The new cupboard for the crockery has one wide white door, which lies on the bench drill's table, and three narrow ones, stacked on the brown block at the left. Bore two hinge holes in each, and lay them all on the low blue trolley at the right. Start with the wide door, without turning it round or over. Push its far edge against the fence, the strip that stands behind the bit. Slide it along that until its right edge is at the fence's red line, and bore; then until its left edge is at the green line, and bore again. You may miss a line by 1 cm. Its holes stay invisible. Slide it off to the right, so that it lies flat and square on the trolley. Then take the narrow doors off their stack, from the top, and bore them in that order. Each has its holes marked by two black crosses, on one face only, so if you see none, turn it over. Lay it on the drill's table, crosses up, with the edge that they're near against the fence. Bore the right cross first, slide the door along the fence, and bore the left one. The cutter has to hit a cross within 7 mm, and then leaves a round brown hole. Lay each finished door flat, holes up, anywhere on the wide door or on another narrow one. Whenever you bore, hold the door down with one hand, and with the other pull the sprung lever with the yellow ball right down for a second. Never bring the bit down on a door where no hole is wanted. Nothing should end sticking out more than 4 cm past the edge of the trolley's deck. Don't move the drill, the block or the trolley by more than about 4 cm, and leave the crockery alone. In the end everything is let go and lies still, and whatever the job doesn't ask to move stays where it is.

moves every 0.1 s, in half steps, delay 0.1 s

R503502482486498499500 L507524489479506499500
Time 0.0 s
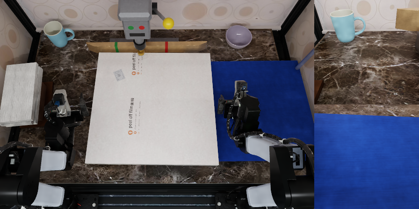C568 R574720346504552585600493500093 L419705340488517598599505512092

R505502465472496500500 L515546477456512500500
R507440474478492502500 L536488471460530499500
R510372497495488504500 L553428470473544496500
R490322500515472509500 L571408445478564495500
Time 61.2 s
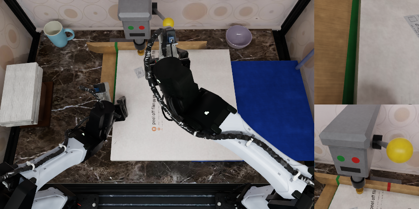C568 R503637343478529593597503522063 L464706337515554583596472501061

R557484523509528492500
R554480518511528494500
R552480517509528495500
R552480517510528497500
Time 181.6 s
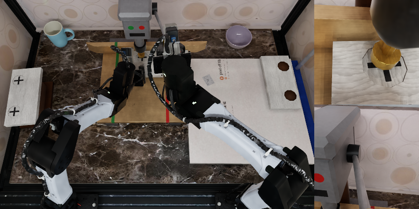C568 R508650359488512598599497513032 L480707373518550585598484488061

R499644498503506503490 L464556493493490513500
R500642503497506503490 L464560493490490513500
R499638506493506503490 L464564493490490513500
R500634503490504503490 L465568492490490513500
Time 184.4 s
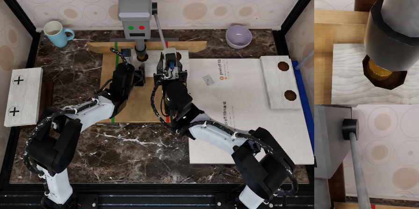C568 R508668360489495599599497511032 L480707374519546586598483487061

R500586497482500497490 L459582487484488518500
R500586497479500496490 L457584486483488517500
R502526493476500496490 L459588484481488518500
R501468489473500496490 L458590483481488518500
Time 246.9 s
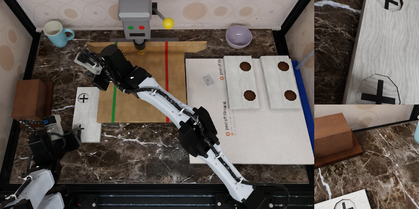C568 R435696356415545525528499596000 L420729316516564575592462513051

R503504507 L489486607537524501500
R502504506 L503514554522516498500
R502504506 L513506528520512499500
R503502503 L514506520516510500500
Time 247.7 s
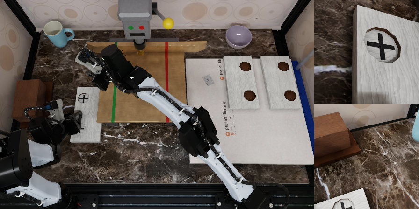C568 R435697357415546527530500595000 L420732332525553581592462496050

L550506498
R498494501 L552506497499500493500
R498492501 L553506496498500491500
R498492501 L550506495498500491500
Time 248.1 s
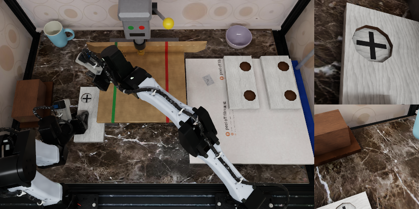C568 R436698357416547527530500595000 L426732333524553582593464496050

R500492503 L537506495497502490500
R498494501 L535506492497506490500
R500494500 L515504483497510487500
R500494500 L494504474496510488500
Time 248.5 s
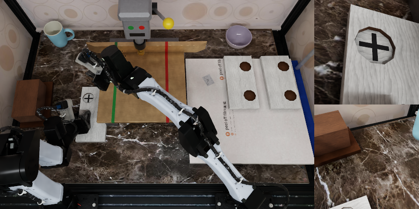C568 R435697357416546527530500595000 L427732333519553583594465500050

R500494500 L494506474497512487500
R500496500 L499508480497510493500
R500496500 L513510487496510495500
R500494500 L517508489496508495500
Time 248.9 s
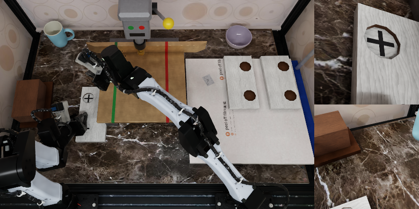C568 R435697357415546527530500595000 L424732331523552582593462498050

R500496500 L528510490496508495500
R500496500 L538510490495508494500
R500496500 L545510489495506494500
R500496500 L546510491495504494500
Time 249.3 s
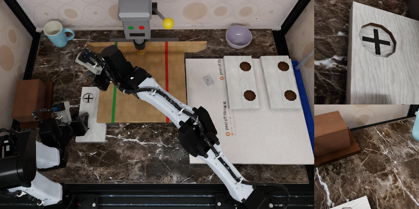C568 R435697357415546527530500595000 L426732331524552582593463497050

R500496500 L545508492497502493500
R500496500 L554508490495506491500
L554506490496510488500
R500496500 L552506488496514485500
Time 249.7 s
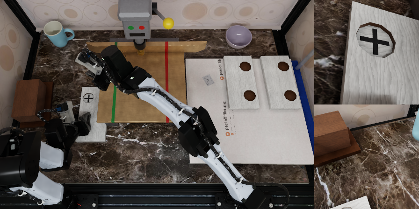C568 R435697357415546527530500595000 L427732331517553583594467502050

L551500487496518483500
L550496488496520483500
L550488488495520481500
L550482488495520481500
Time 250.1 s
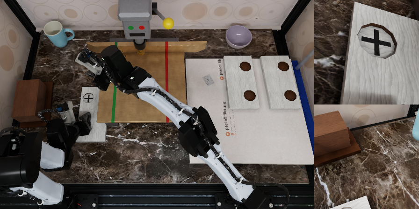C568 R435697357415546527530500595000 L427732331515553583594467504050

L549472491496520480500
L549464494501522479500
L551456500502522477500
L554452503504522476500
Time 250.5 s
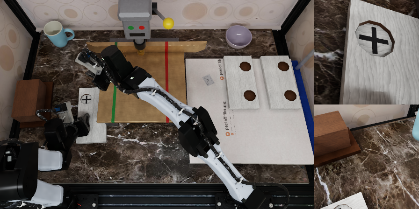C568 R435697357415546527530500595000 L426731329514556582594467507050

L556448506505524475500
L558448505507524477500
L561450505505524475500
L561450505504524476500
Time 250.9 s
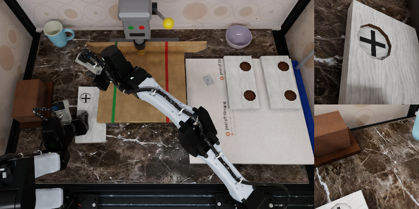C568 R435697357415546527530500595000 L426726329515555582593465507050

L562452504504524476500
L565452504504524476500
L567452503505524478500
L569454503504524479500
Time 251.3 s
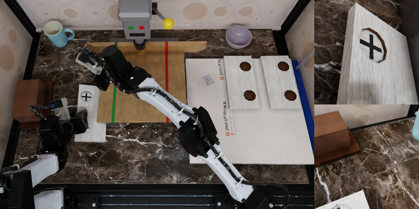C568 R435697357415546527530500595000 L427721330516554583592462507050

L571456502502524480500
L570460500501524482500
L570466497498522481500
L572468496498522481500
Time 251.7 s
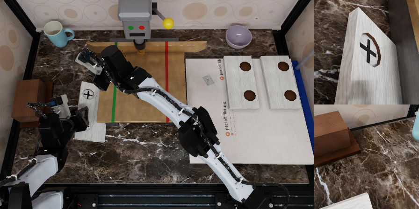C568 R435697357415546527530500595000 L429716331517552583592461505050

L574468496498522481500
L577466497498522481500
L579466495498522481500
L581468496498524481500
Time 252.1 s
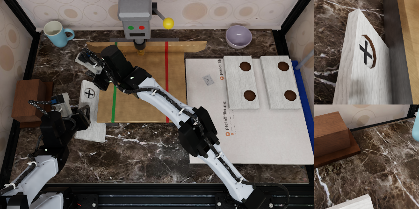C568 R435697357415546527530500595000 L432712331517552584592462505050

L583470494498524481500
L582476493495522481500
L578482491493520482500
L572490488490516485500
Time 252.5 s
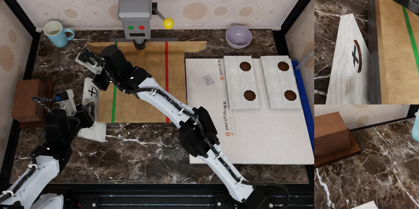C568 R435697357415546527530500595000 L439706332521549585592460500050

L554500487490512488500
L536508487488508489500
L521514488488506492500
L517516489487504493500
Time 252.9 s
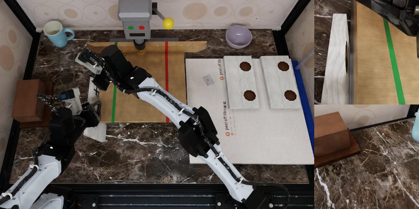C568 R435697357415546527530500595000 L445704332526547584590457496050

L517516489487506493500
L517516489488506494500
L517516489489506493500
L517516489491506495500
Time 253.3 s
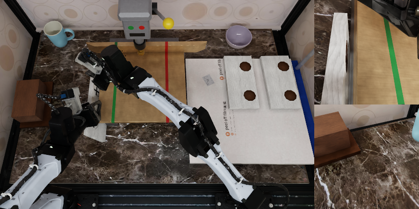C568 R435697357415546527530500595000 L445704332527548584590456497050

L511518488492506496500
L507518489492504499500
L502520490493502501500
L501520492493500501500
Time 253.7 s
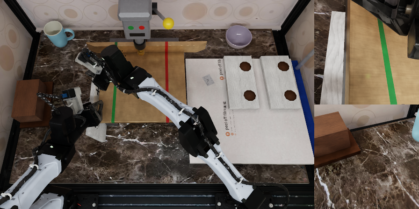C568 R435697357415546527530500595000 L447703332530548583589454495050

L501520492493500501500
L500518490493500501500
L498516491494500502500
L498516491494500502500
L498516491494500502500
L498514494
L498512494
L498512494
L498510494
L498512494
L498512494
L498512494
L498512494
L498512494
L498512494
R503522500499500496500 L498512494
R506542501497500493500 L498512494
R503558500496500488500 L498512494
R503574500494500487500 L498510494
R503584500493500485500 L498510494
